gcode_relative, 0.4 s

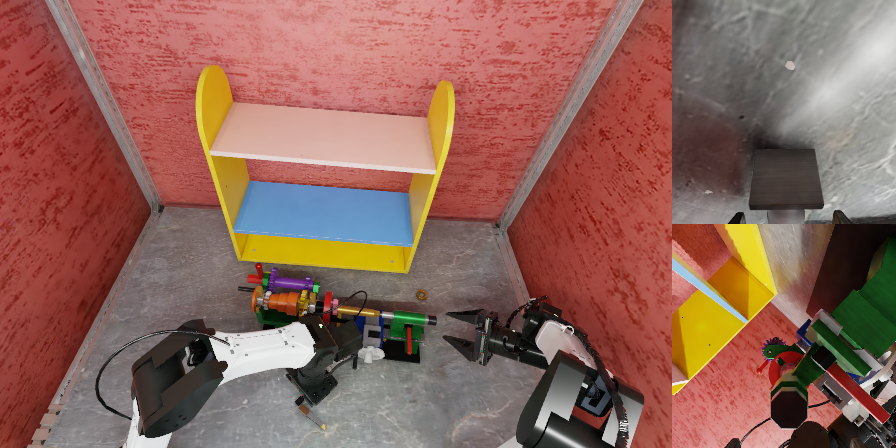R 297 -295 149, 43 83 -36, -71 6 -70, 52. L 183 12 25, -7 7 -100, -70 -72 0, 41. Camera -60 -33 882, 66 0 -75, 4 -100 3

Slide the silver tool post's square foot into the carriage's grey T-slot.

T1 G91 G1 X0.0 Y0.0 Z0.0 A0.0 B0.0 C0.0 S51.7
T2 G91 G1 X0.8 Y0.5 Z-1.3
